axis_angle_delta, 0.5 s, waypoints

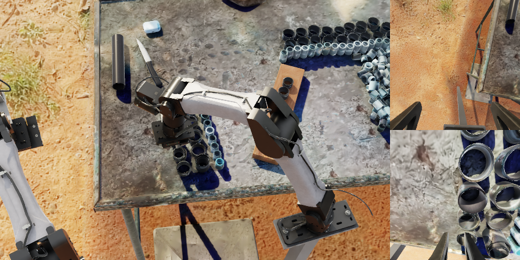R 300 -1 65, 5 6 -100, -2 -100 -6, 22. L 281 362 295, 46 1 -89, 3 -100 0, 92. Camera -361 130 1255, 50 -15 -86, -28 -96 0

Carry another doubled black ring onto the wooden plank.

right position: -0.4 -0.3 -3.4; rotation: -0.71 0.70 -0.05 4.3; gripper: 1.8
left position: 0.0 0.0 0.0
